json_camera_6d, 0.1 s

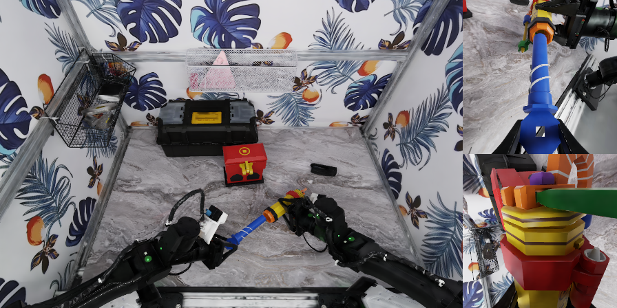R 165 168 824, -57 -26 78, 20 88 44, 41. L -6 259 730, 79 10 60, 58 20 -79, 35. Camera 900, 0 -63 -78
{"right": {"position": [0.165, 0.168, 0.824], "rotation": [0.798, -0.406, 0.445, 0.201, 0.876, 0.439], "gripper": 0.041}, "left": {"position": [-0.006, 0.259, 0.730], "rotation": [0.197, -0.975, -0.099, 0.577, 0.198, -0.792], "gripper": 0.035}}

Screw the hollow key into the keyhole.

{"right": {"position": [0.165, 0.168, 0.824], "rotation": [0.798, -0.406, 0.445, 0.201, 0.876, 0.439], "gripper": 0.000}, "left": {"position": [-0.003, 0.255, 0.731], "rotation": [0.207, -0.975, -0.087, 0.566, 0.192, -0.802], "gripper": 0.000}}
